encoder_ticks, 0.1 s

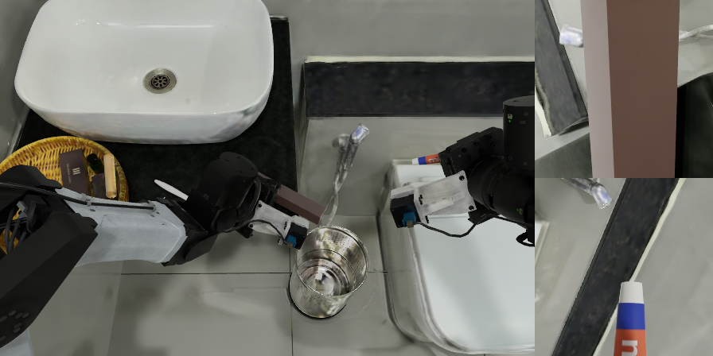R joints 13 59 54 -40 5 -105, 300 -254 213, 70 8 -71, 62 41 66, 15. L joints -43 113 50 23 0 83, 347 -18 23, 56 -54 -63, -53 35 -77, 32. Camera 0 -2 701, 49 -1 -87, 0 -100 1
2199,2719,2658,1595,2107,848,15,1555,3330,2621,2313,2050,2996,32

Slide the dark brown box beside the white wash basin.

2199,2719,2658,1595,2107,848,12,1555,3283,2605,2264,2059,2984,33
